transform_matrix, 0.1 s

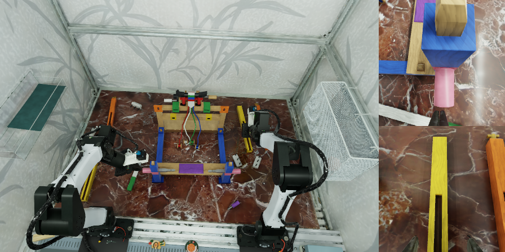R 490 -282 53, 69 8 -72, 11 -99 0, 48. L 209 202 119, 6 -61 -79, -99 -10 1, 0. Camera -155 -23 967, 57 3 -82, 6 -100 0
right matrix: 0.711 0.110 0.695 0.490 0.078 -0.994 0.078 -0.282 0.699 -0.001 -0.715 0.053; gripper: 0.048
left matrix: 0.084 -0.995 0.057 0.209 -0.786 -0.101 -0.610 0.202 0.612 0.006 -0.791 0.119; gripper: 0.000

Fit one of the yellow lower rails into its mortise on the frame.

right matrix: 0.705 0.110 0.701 0.506 0.078 -0.994 0.079 -0.278 0.705 -0.001 -0.709 0.040
left matrix: 0.085 -0.995 0.057 0.209 -0.786 -0.102 -0.610 0.202 0.613 0.007 -0.790 0.119
